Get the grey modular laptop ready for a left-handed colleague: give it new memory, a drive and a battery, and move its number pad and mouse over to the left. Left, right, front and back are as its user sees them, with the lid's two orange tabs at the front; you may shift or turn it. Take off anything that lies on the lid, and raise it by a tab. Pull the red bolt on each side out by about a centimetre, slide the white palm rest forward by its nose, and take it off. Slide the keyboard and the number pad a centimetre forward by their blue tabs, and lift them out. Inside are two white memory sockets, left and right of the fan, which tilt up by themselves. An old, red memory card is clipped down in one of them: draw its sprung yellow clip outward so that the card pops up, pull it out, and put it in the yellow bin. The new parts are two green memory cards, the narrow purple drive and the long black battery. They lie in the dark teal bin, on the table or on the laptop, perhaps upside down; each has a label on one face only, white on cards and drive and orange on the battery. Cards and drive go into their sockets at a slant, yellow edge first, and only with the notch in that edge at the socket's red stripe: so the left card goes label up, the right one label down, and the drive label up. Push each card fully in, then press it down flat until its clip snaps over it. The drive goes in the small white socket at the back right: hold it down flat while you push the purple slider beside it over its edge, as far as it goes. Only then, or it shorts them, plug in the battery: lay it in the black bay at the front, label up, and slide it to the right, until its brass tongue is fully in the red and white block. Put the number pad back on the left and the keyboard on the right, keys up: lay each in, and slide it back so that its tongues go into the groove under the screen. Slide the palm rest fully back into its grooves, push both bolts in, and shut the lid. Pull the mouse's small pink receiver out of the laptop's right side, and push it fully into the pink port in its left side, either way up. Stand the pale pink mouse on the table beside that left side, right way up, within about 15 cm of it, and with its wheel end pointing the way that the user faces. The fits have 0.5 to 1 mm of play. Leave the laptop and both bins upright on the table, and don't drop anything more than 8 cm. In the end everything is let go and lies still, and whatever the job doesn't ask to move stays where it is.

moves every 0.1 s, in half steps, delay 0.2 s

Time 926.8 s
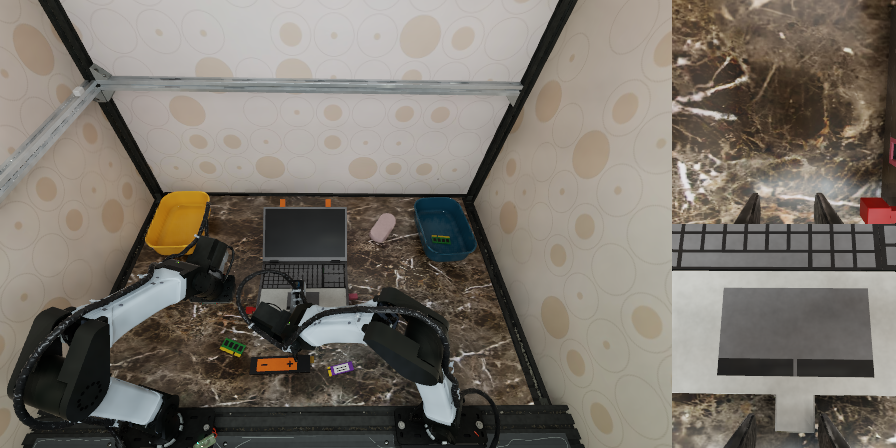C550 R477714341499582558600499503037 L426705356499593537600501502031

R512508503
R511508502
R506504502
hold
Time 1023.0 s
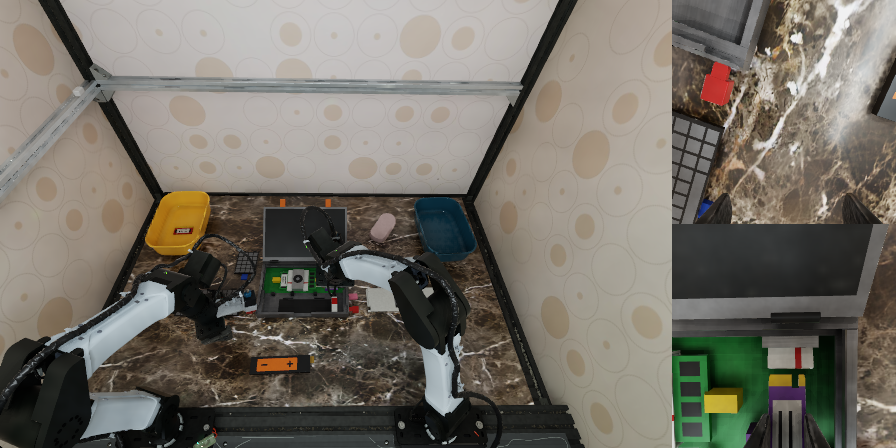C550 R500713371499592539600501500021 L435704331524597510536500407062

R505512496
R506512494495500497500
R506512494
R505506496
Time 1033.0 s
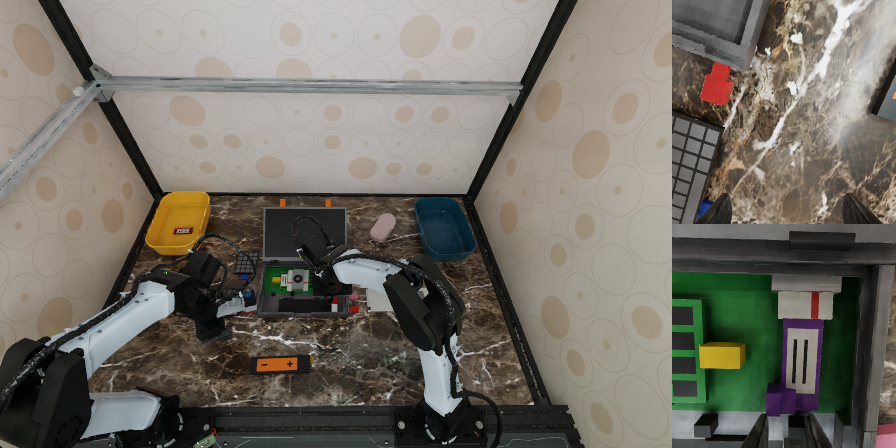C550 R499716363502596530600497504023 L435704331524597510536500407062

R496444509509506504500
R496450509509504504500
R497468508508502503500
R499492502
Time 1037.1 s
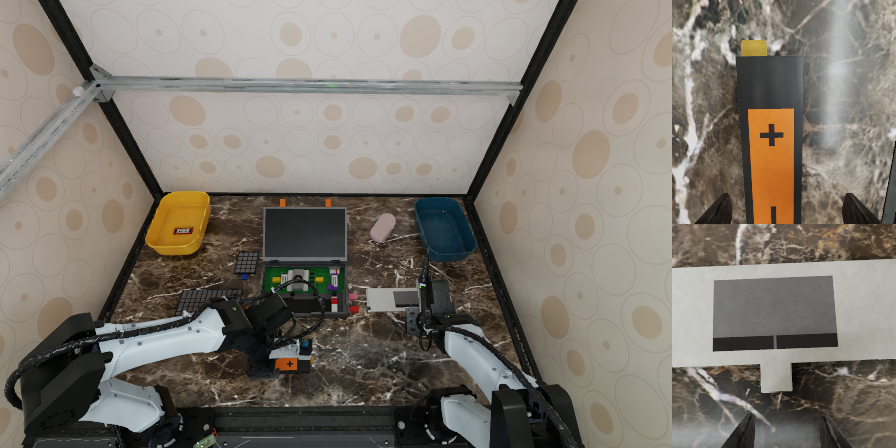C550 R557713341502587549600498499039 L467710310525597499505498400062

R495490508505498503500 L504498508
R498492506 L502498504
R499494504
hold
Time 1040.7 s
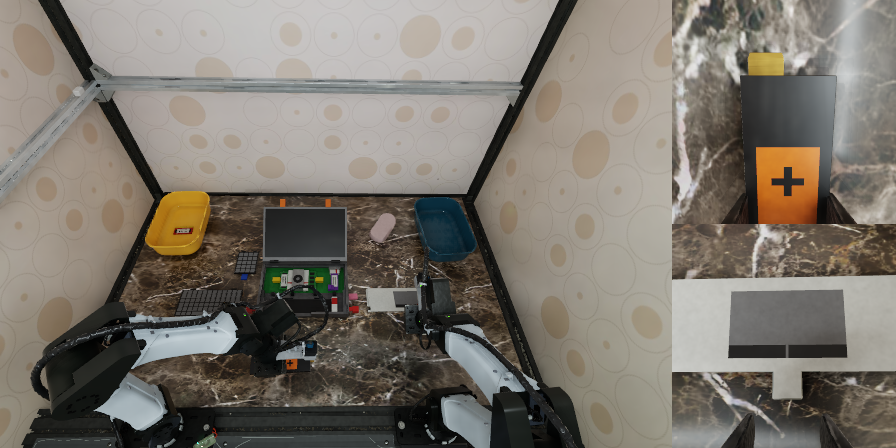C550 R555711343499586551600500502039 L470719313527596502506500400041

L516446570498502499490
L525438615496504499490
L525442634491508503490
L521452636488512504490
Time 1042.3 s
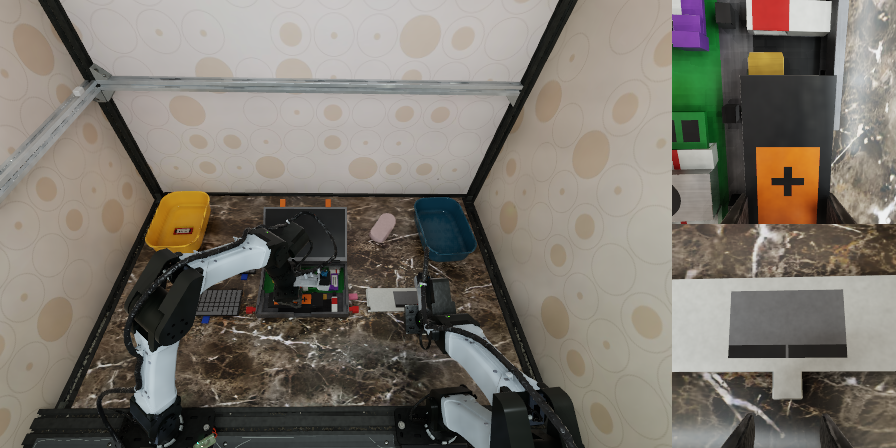C550 R555711343499586551600500502039 L478710353527596495503494400041

L507512497
L507510497
L506502499
L503496502
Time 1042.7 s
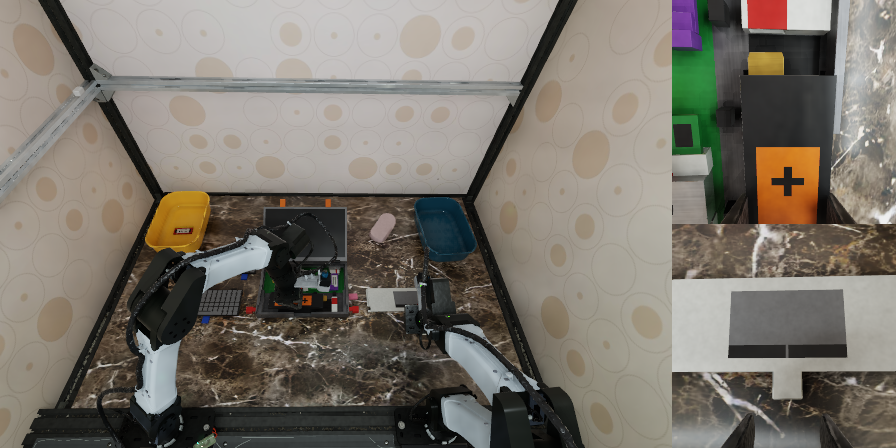C550 R555711343499586551600500502039 L478713352526596493503492400041

L502494504
L502496504
L502496504
L502496504
L502496504
L502496504
hold
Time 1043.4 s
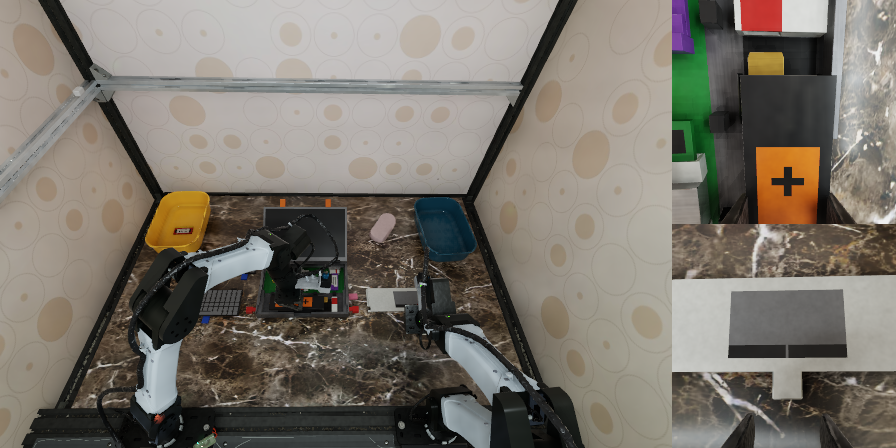C550 R555711343499586551600500502039 L478712352527596493503492400041

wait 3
L501506498
L503510499
L504516498
L505522496
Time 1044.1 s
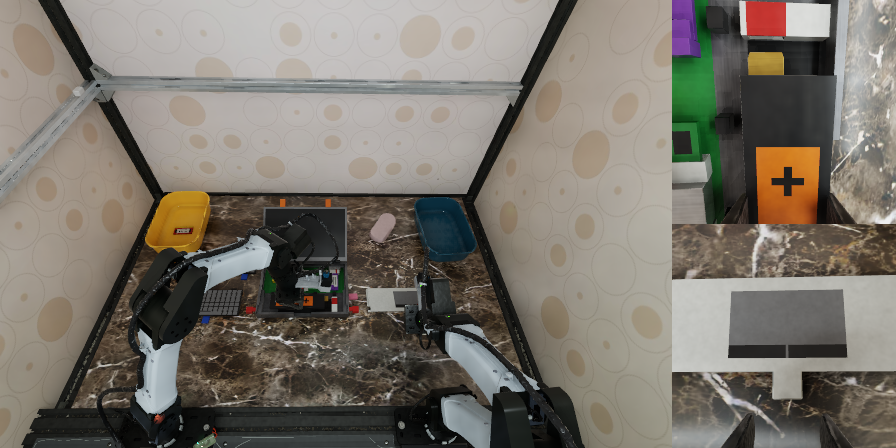C550 R555711343499586551600500502039 L479712352527596493503492400041

L502522494
L500520493
L496516492
L495516489
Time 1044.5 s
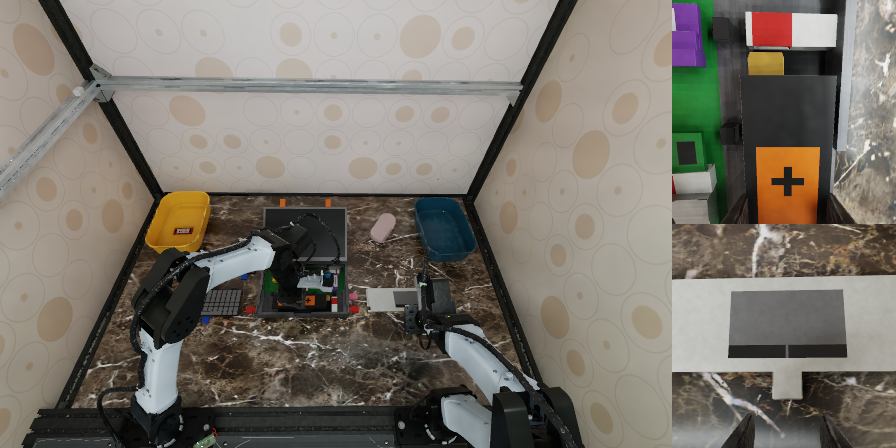C550 R555711343499586551600500502039 L480713353528596494503494400041

L495514489
L493514488
L492514490
L494512491
L496508495
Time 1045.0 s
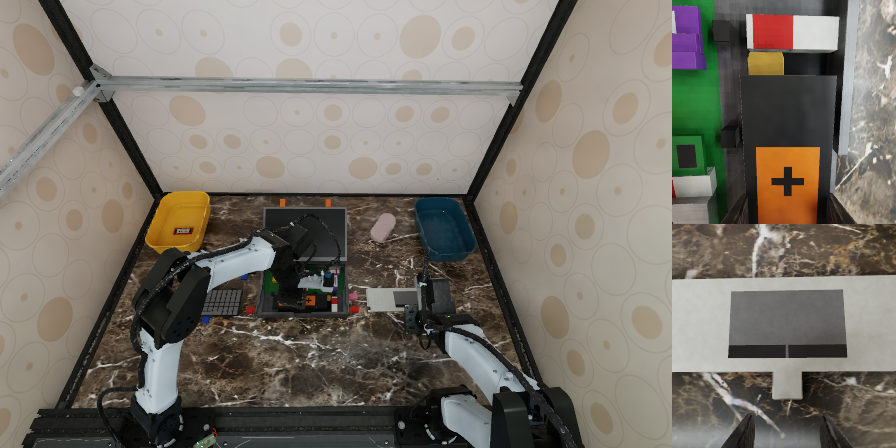C550 R555711343499586551600500502039 L480714352528596494503493400041

L497504498
hold
hold
hold
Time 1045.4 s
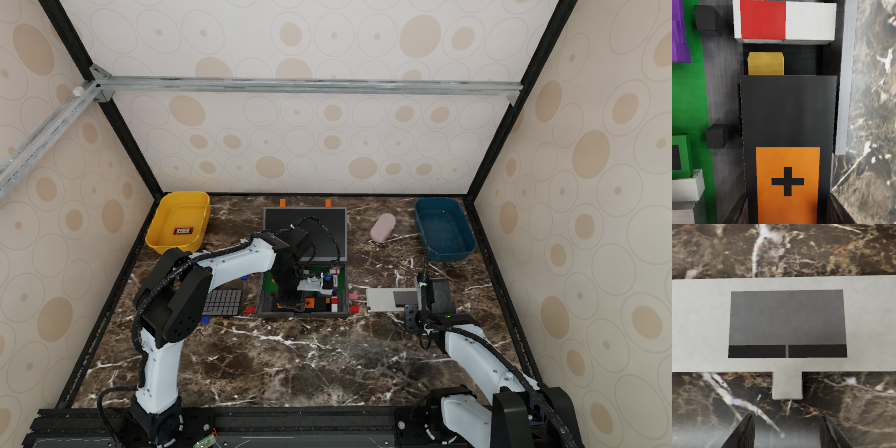C550 R555711343499586551600500502039 L479715352527596493503492400041

hold
L499502502
L501506503
L499508504
L500508507503500499490
L499510509
L498508511
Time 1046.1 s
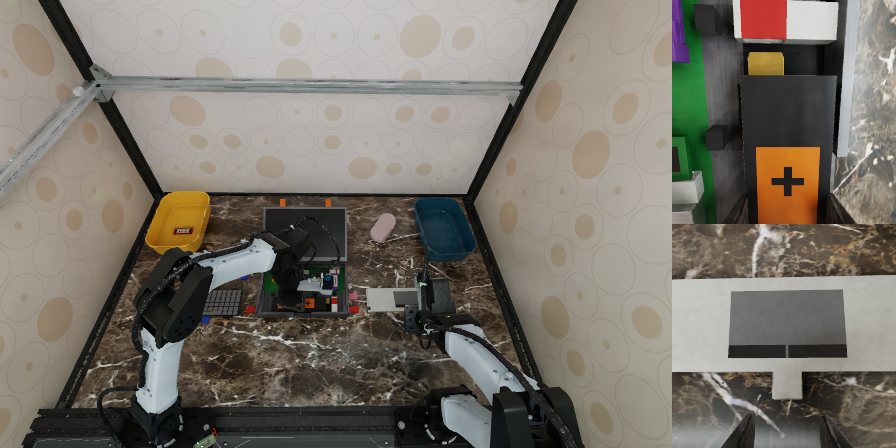C550 R555711343499586551600500502039 L480716352527596493503492400041

L503508507509500501490
L509508501513500502490
L516506501513500502490
L526506500512500500490
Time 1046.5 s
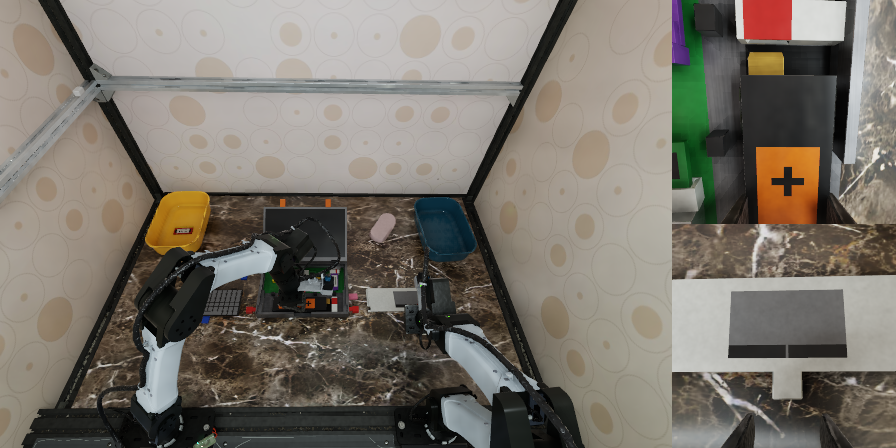C550 R555711343499586551600500502039 L480717352527596494503493400041

L533504500509500501490
L533504500506500502490
L528504501
L521502502
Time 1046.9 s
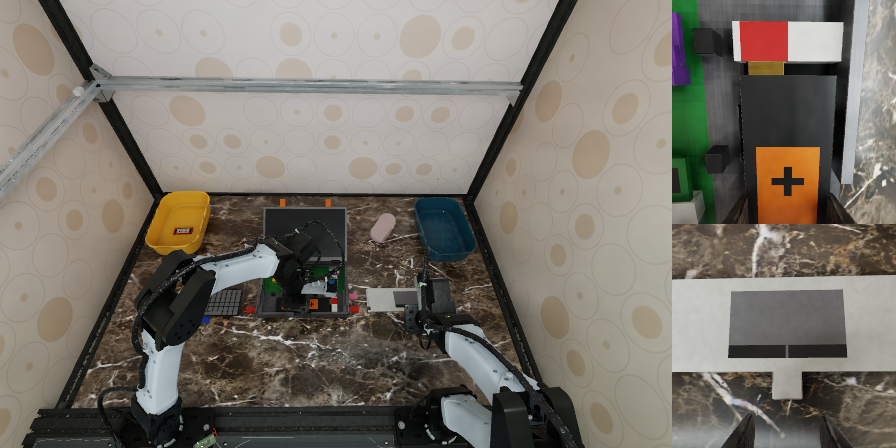C550 R555711343499586551600500502039 L483717352527596499503499400041

L516502501
L516502501
L516504501
L516502501
L516504501
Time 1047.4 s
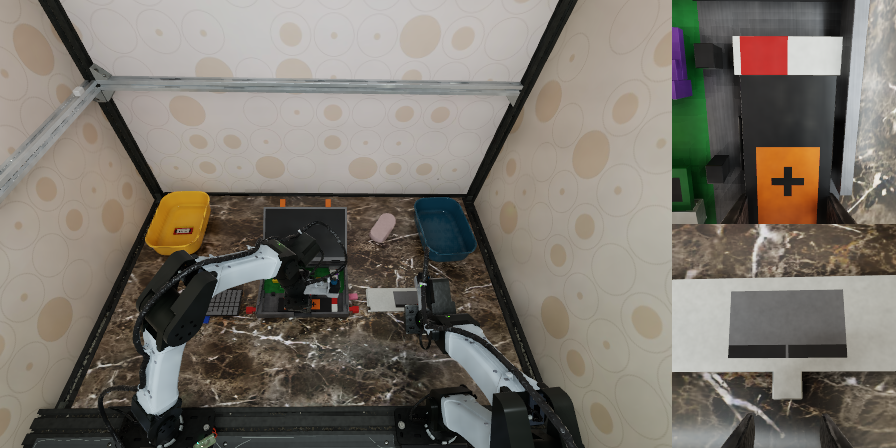C550 R555711343499586551600500502039 L484717352526596500503499400042

L516504501
L516504501
L513502502501500498514
L511502502
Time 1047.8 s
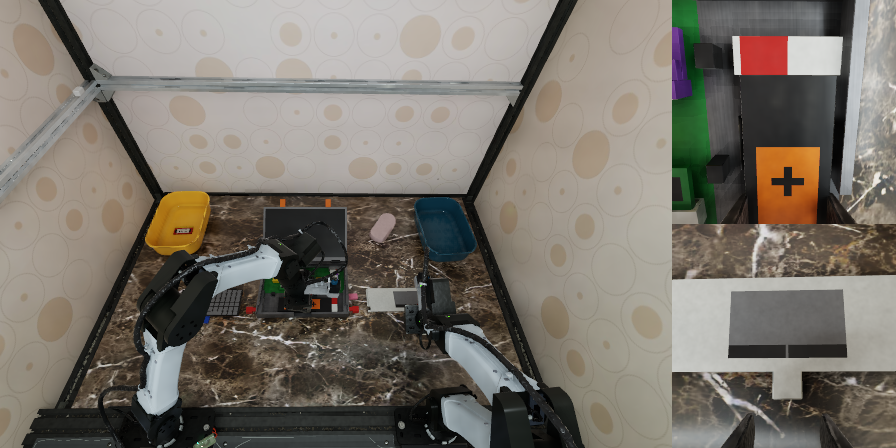C550 R555711343499586551600500502039 L484717352526597500503499400042

L506500502504500498510
L501496506
L498476506
L497458505
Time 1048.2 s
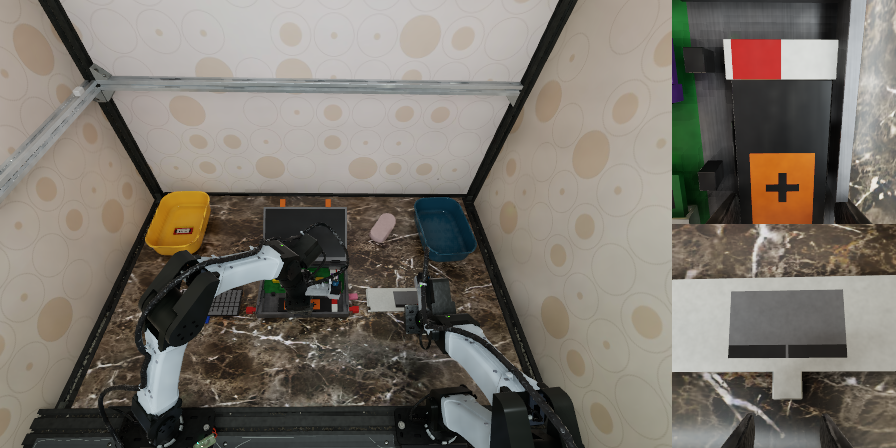C550 R555711343499586551600500502039 L484717351525597499503499400054

L491440503
L483424503504496498500
L441416499507470497500
L396420494506446499500
L352436484504412501494
L333454488505388503494
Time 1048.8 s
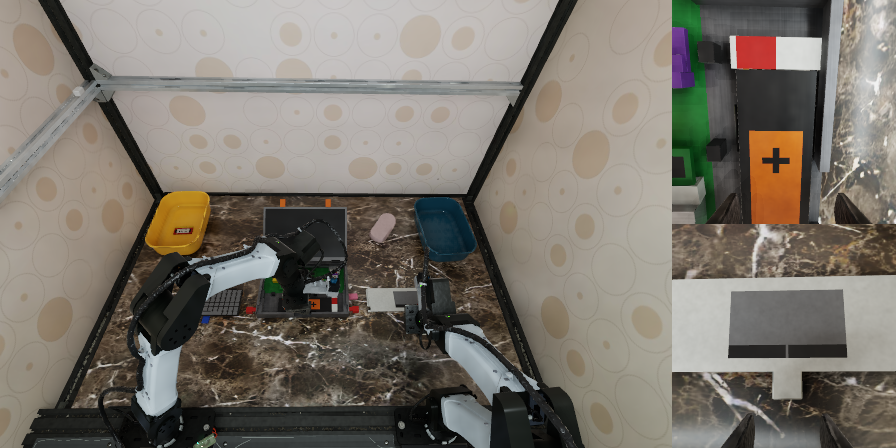C550 R555711343499586551600500502039 L481711350526597501508499400054

L338470492507374504491
L346476497509366504494
L349484501512364500491
L342490499512360500494
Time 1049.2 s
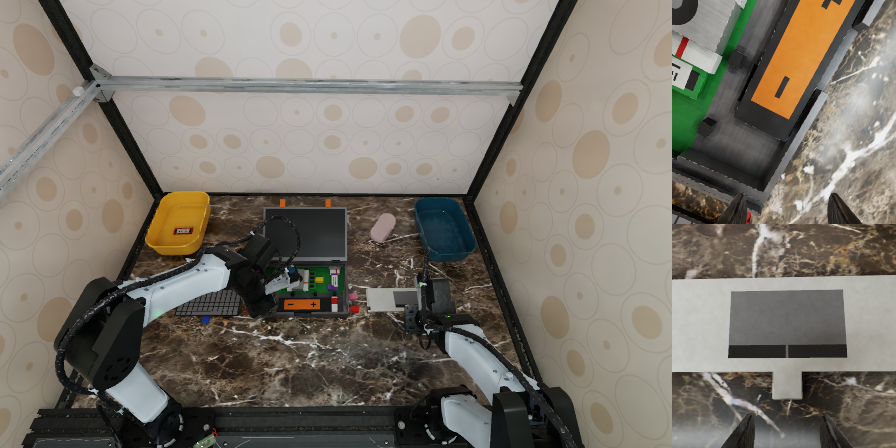C550 R555711343499586551600500502039 L453705344519597513562498422043

L333504495514368500495
L330514493514376500500
L349528494513412502500
L377532498512444503500
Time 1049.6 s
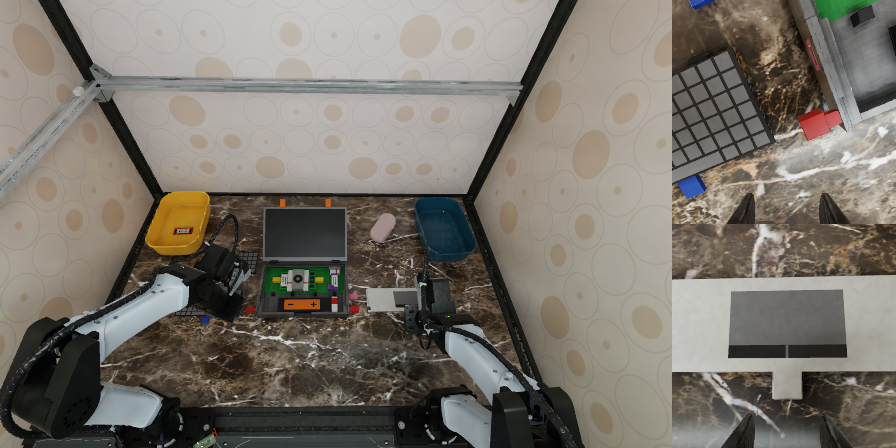C550 R555711343499586551600500502039 L429706341507597524597498478036

L426520507511474505500
L461504512513490506500
L485490516513500506500
L487490513511500505500
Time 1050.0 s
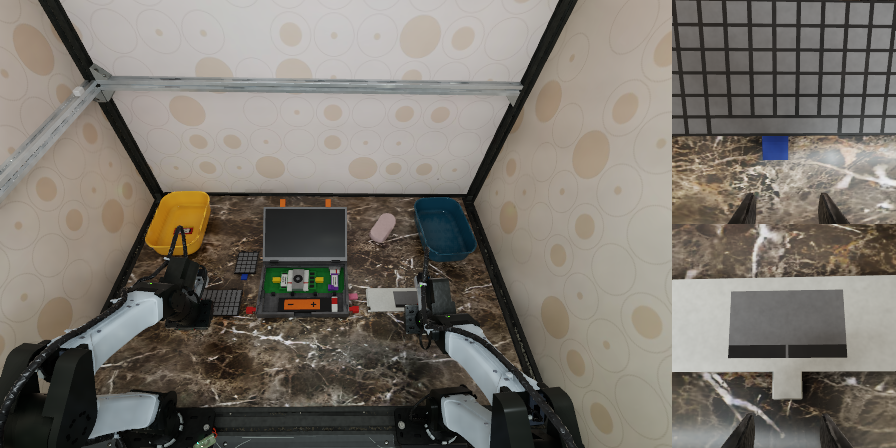C550 R555711343499586551600500502039 L414712339501597526600498503036

L488492507508500505500
L487492506507500504500
L488494504506500506500
L491496503504500505500
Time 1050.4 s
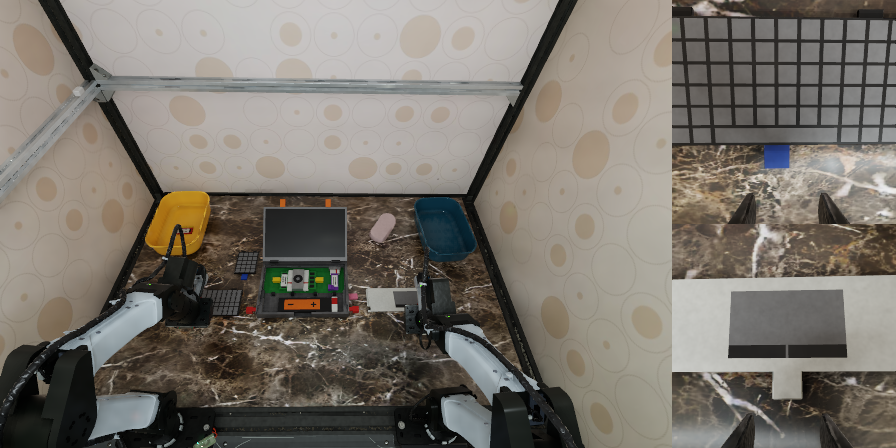C550 R555711343499586551600500502039 L414711340501596528600498502036

L492500502
L496500499
hold
hold
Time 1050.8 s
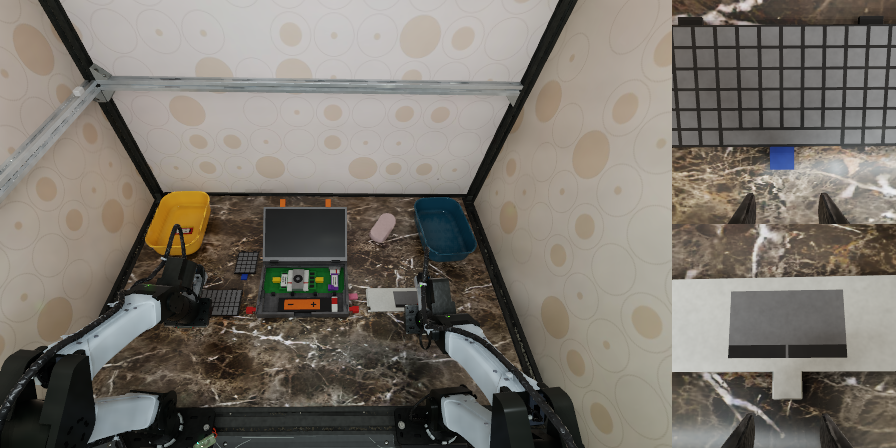C550 R555711343499586551600500502039 L413710341499595530600500502036

hold
hold
L498522503
L496546509502500501500
L496552509
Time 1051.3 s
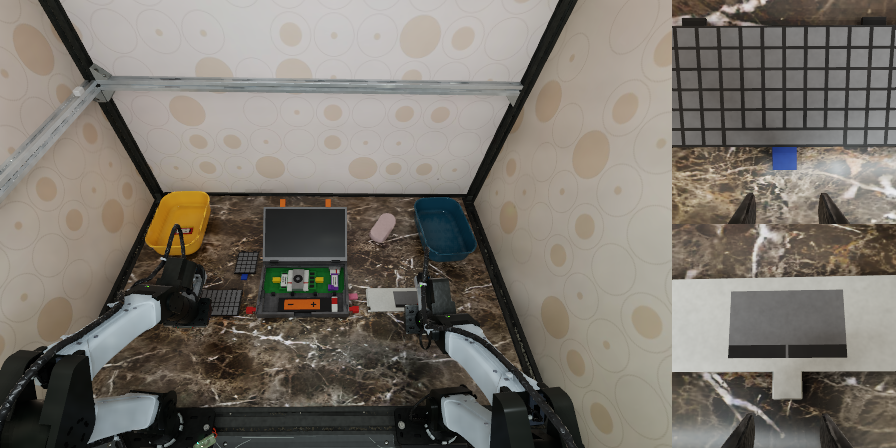C550 R555711343499586551600500501039 L413711341499595531600501502036

L500546512
L501526520
L501520520506500499500
L501514513
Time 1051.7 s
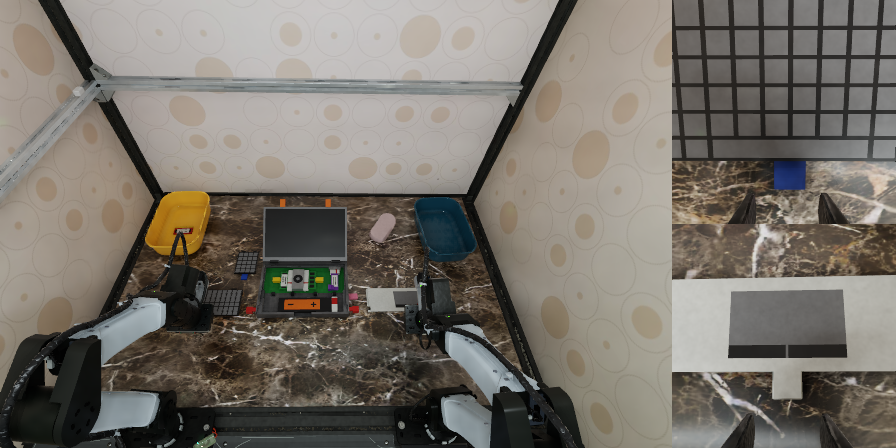C550 R555711343499586551600500501039 L413718341498595530600501502036

L501510506
L502506504
L502506501
L501508498
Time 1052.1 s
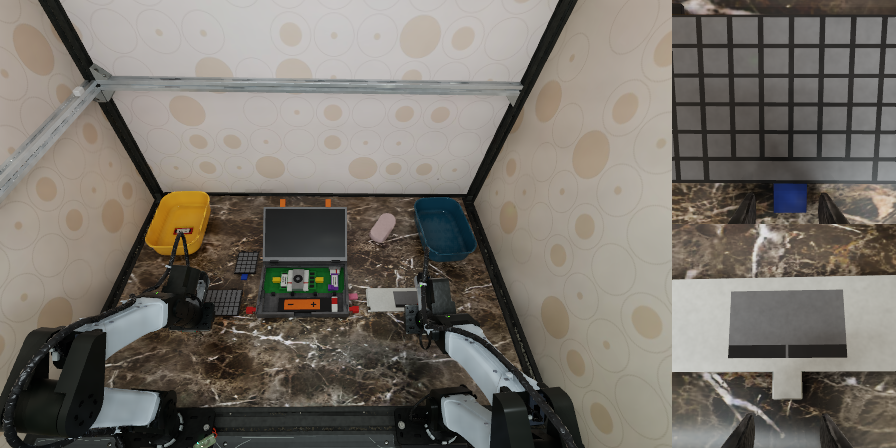C550 R555711343499586551600500501039 L413719343498595532600501503036

L501508498
L501506498
L501504498
hold
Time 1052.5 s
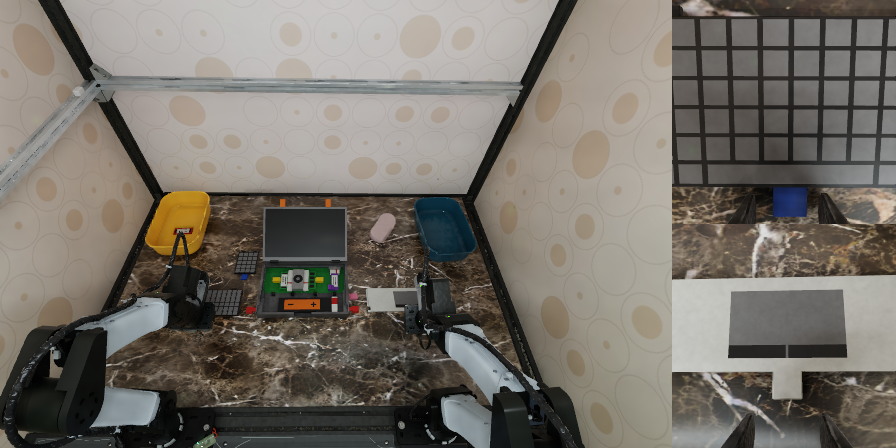C550 R555711343499586551600500501039 L413720343498595532600501503036

hold
L501502498500500500472
L501502498500500500472
L501502498500500500486
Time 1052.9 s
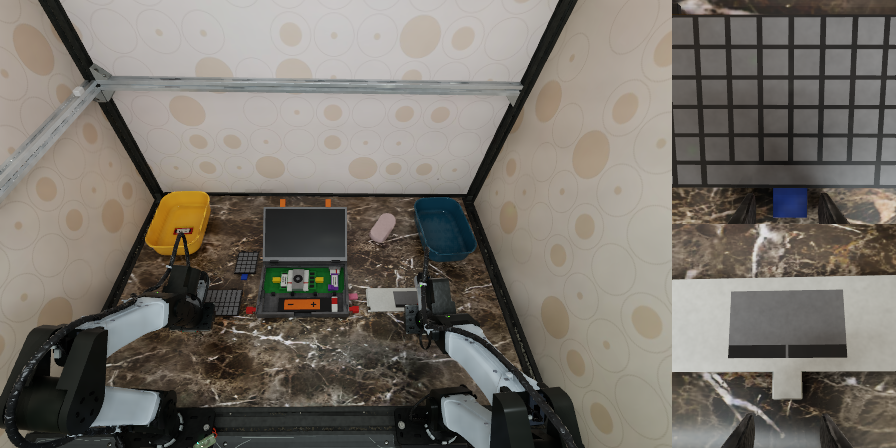C550 R555711343499586551600500501039 L413720343498595532600501502022

L501502498498500499492
L501502498498500499492
L501502498498500499491
hold
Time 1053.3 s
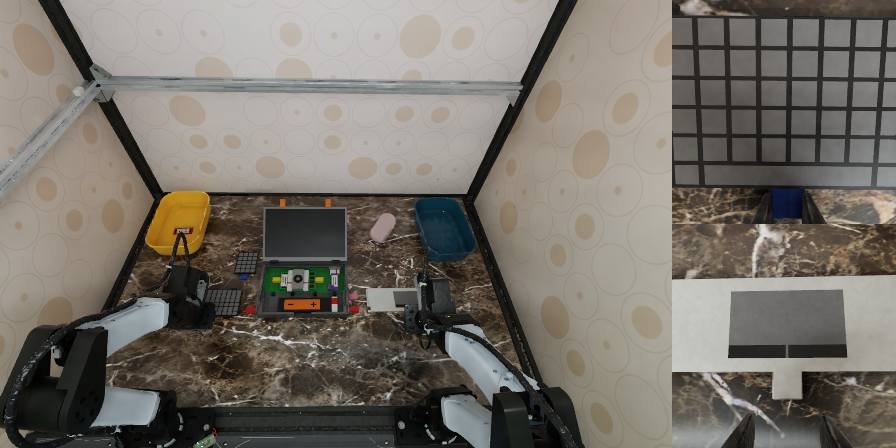C550 R555711343499586551600500501039 L413720343498595532600501502017

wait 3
L501484498
L501466498
L514430500
L530394505
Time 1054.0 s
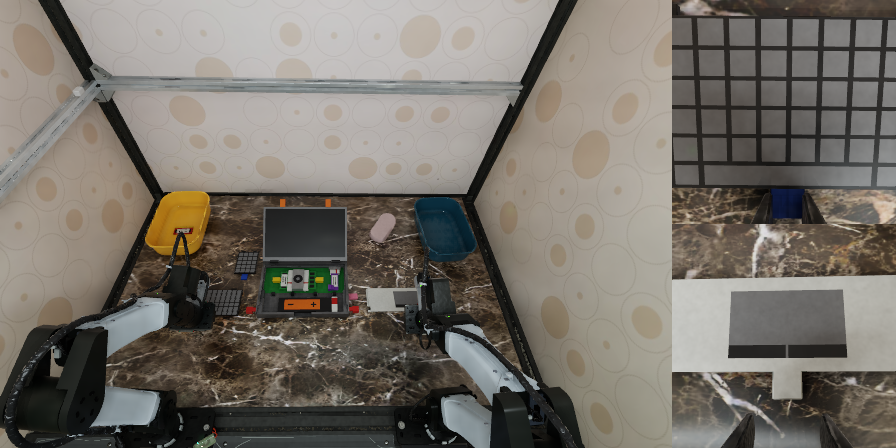C550 R555711343499586551600500501039 L413720342498595531600501502017

L574384522503500499490
L609392527
L635430520
L638460516497488501490
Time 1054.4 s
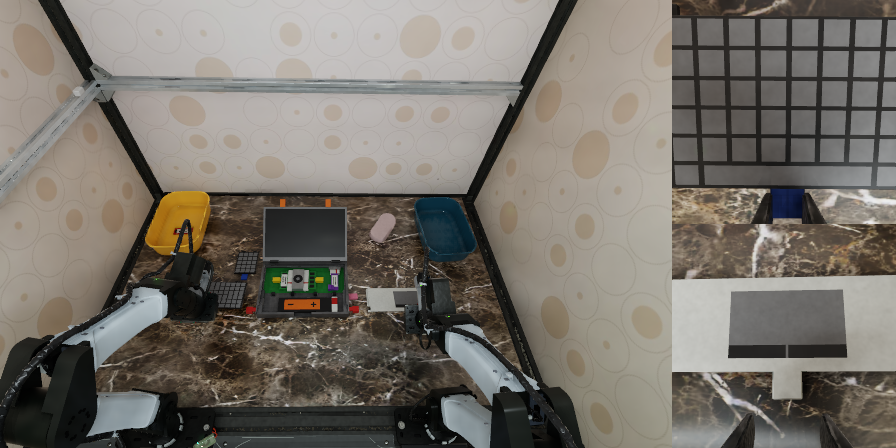C550 R555711343499586551600500501039 L420707344500595531600500499017

L636482522499482502490
L638486531504480501490
L642488539510480499490
L646490541514482497490
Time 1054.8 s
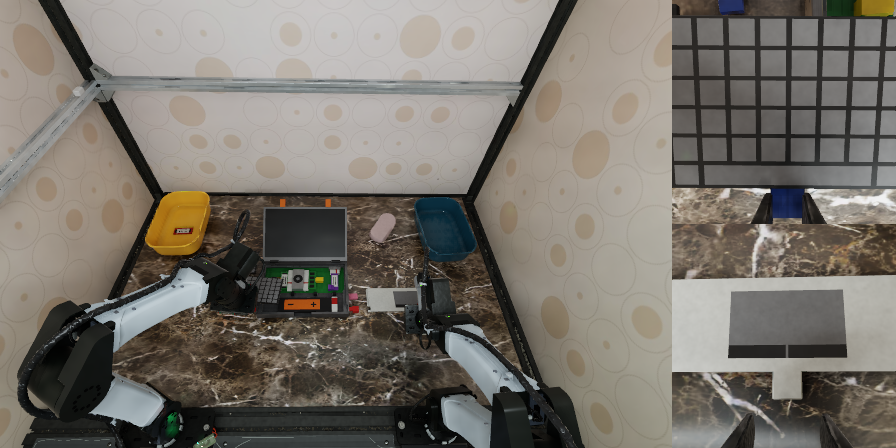C550 R555711343499586551600500501039 L448705346500597526600501495017

L643492541515484495490
L638494541515486495490
L616492538514488497490
L593490533513488499490
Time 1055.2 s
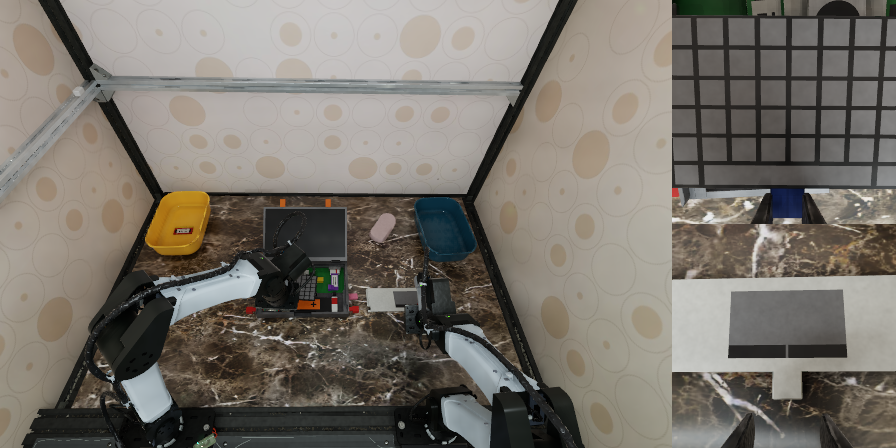C550 R555711343499586551600500501039 L472708351500596527600501497017

L557490526510490499490
L532492524509490501490
L516494523509492501490
L515494524509494501490
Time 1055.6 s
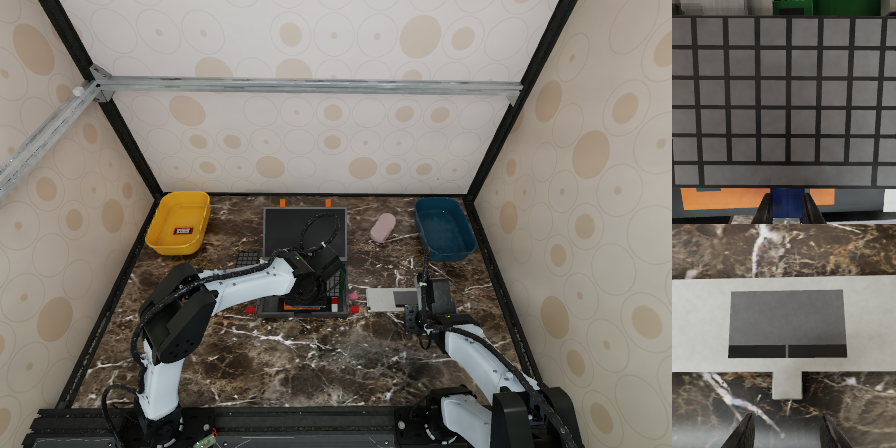C550 R555711343499586551600500501039 L484712354500596529600500500017

L513486520510496499490
L513482516508496498490
L513482513508498498490
L511482512507498497490
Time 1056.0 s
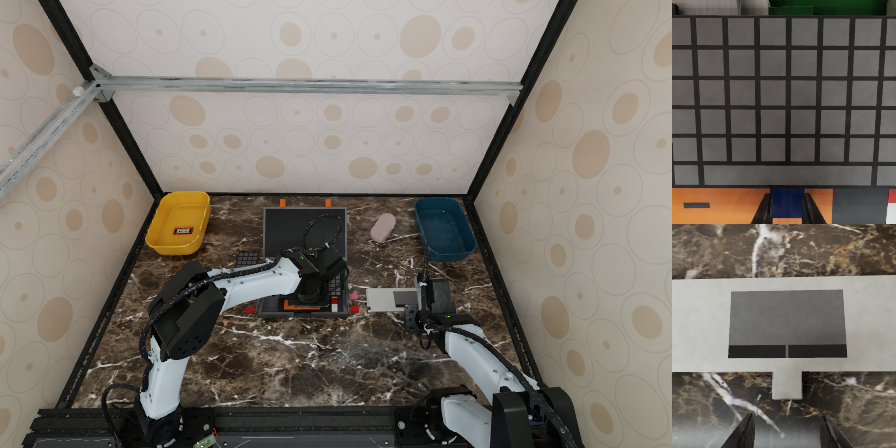C550 R555711343499586551600500501039 L485713355498596530600502501017

L511482512507498497490
L511482512507498497490
L511482512507498497490
L508484510506498499490
L504490505
L500494500
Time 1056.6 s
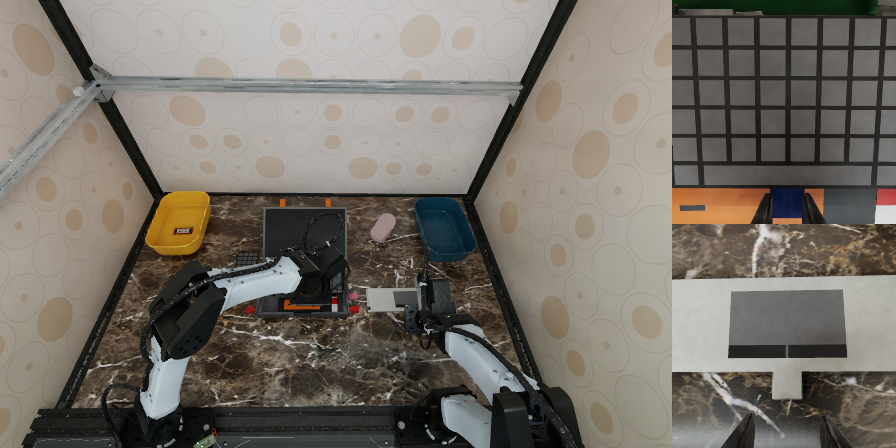C550 R555711343499586551600500501039 L486712357499595531600500502017

L497500498
L497500498
hold
hold
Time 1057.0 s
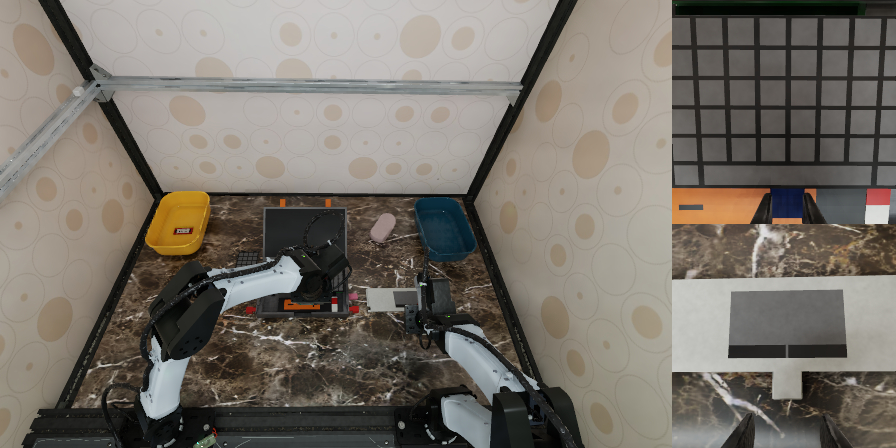C550 R555711343499586551600500501039 L486711357499595533600500502018

hold
hold
hold
L501502503
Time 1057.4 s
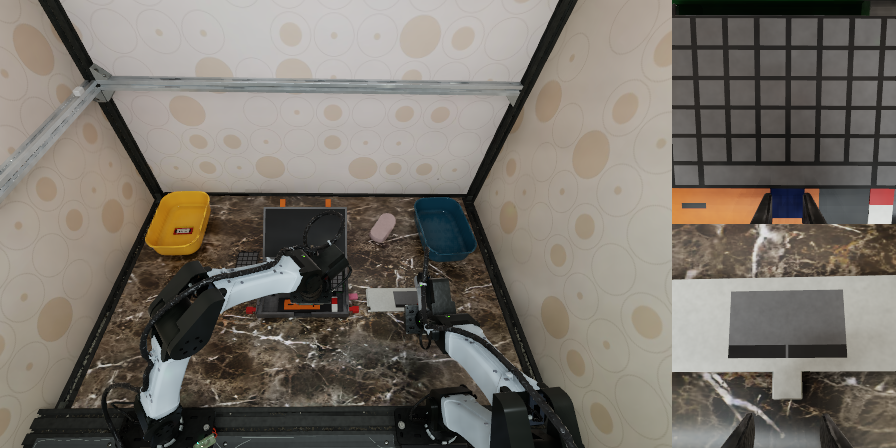C550 R555711343499586551600500501039 L486711357498595532600501502018

L503506507
L503508509
L504510512
L503510514503498499490
L505510515
L504506512
L504504512
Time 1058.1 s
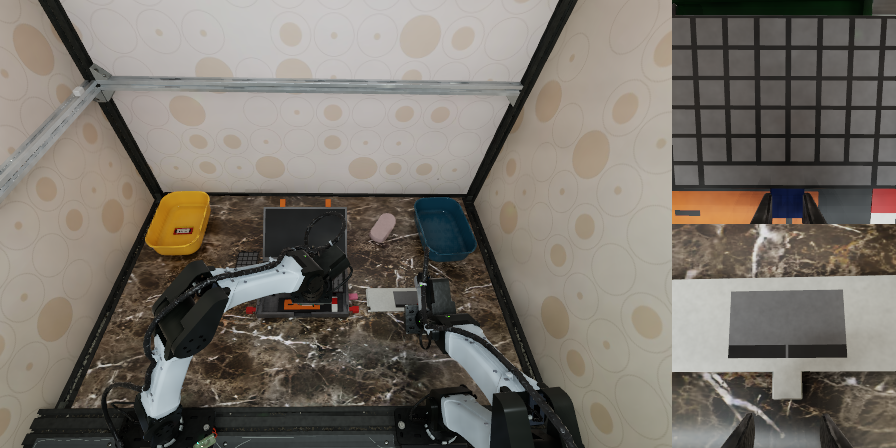C550 R555711343499586551600500501039 L486713357497595532600502502018

L505500511
L503500509
L503500509
L503500509
L503500507
